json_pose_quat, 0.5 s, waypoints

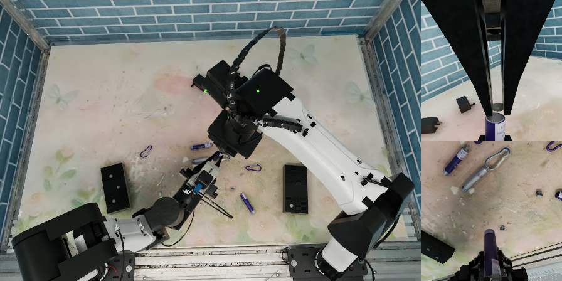R 261 -43 200, -6 23 -97, -59 -79 -15, 7. L 252 -25 165, 79 -61 6, -59 -78 -21, 12. Camera 52 -13 828, 35 0 -94, -3 -100 -2
{"right": {"position": [0.261, -0.043, 0.200], "rotation": [0.100, -0.945, 0.306, 0.065], "gripper": 0.007}, "left": {"position": [0.252, -0.025, 0.165], "rotation": [0.163, 0.623, -0.290, 0.708], "gripper": 0.012}}

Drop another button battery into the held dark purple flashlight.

{"right": {"position": [0.257, -0.038, 0.209], "rotation": [0.119, -0.943, 0.303, 0.065], "gripper": 0.000}, "left": {"gripper": 0.000}}
